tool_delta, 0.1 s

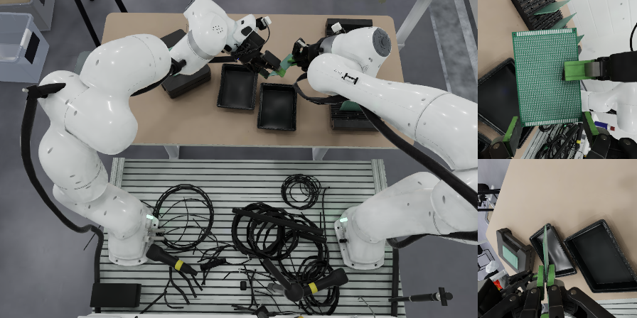R 172 936 684, -48 77 42, 58 64 -50, 3. L 117 963 647, 74 62 -26, 48 -76 -43, 80. Camera 1148, 0 94 35, 100 1 0

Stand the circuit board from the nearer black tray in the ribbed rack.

R500500500500500500497 L500500500500500500502
